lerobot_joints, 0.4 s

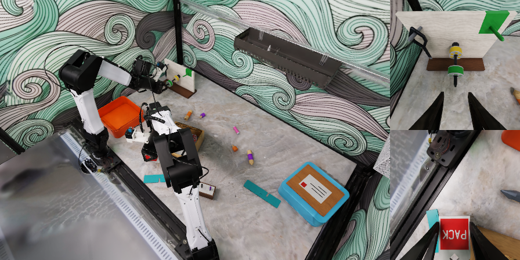R joints 65 124 97 -58 -26 -58, 124 120 74, -34 27 -90, 81 58 -13, 55. L joints 15 99 49 10 6 5, 440 392 94, 77 8 -63, 10 -100 -1, 45. Camera -96 -360 821, 46 44 -77, 69 -72 0
{"right_j1.pos": 64.6, "right_j2.pos": 123.7, "right_j3.pos": 97.5, "right_j4.pos": -57.9, "right_j5.pos": -26.0, "right_j6.pos": -58.4, "right_grip.pos": 58, "left_j1.pos": 14.6, "left_j2.pos": 98.6, "left_j3.pos": 48.7, "left_j4.pos": 10.2, "left_j5.pos": 5.7, "left_j6.pos": 5.3, "left_grip.pos": 48}

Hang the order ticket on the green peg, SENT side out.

{"right_j1.pos": 58.6, "right_j2.pos": 121.6, "right_j3.pos": 100.1, "right_j4.pos": -65.1, "right_j5.pos": -36.1, "right_j6.pos": -45.5, "right_grip.pos": 47, "left_j1.pos": 14.6, "left_j2.pos": 98.6, "left_j3.pos": 48.7, "left_j4.pos": 10.1, "left_j5.pos": 5.7, "left_j6.pos": 5.3, "left_grip.pos": 48}
